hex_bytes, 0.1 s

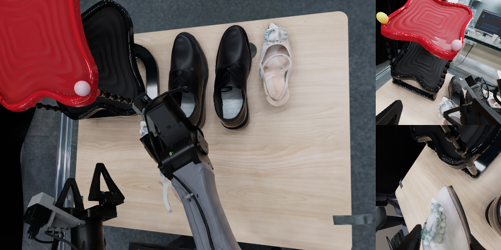R -345 709 47, -74 67 7, 56 56 61, 48. L -409 532 -39, -27 23 94, 92 -24 32, 92. Camera 867, -34 94 10, 94 34 0

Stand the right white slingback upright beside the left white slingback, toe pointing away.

8828617BB7C7869854F4D79E82D7DA7DD82E775000
